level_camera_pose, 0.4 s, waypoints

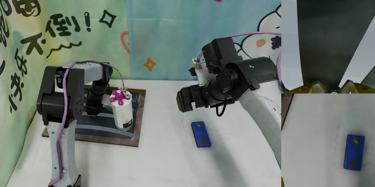R 172 465 370, -10 89 45, 97 0 23, 90. L -223 706 515, -35 93 -2, 6 0 -100, 33. Camera 726, -1 76 65, 100 1 0
R543616342490589545597500523090 L444677379465593498506500400033

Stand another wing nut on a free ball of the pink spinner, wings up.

R543616343489589545597500523090 L445673379488599501508502400030
